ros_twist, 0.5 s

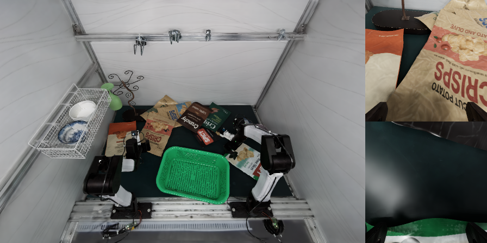R 354 -272 27, 11 12 -99, 67 -74 -1, 88. L 381 315 69, 88 5 -47, 7 -100 4, 88. Camera -132 50 885, 64 -1 -77, -1 -100 0

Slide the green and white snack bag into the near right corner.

right_twist: {linear: {x: -0.007, y: -0.006, z: 0.039}, angular: {x: 0.00, y: 0.00, z: 0.01}}
right_gripper: {position: 0.088}
left_twist: {linear: {x: 0.000, y: 0.000, z: 0.000}, angular: {x: 0.00, y: 0.00, z: 0.00}}
left_gripper: {position: 0.088}
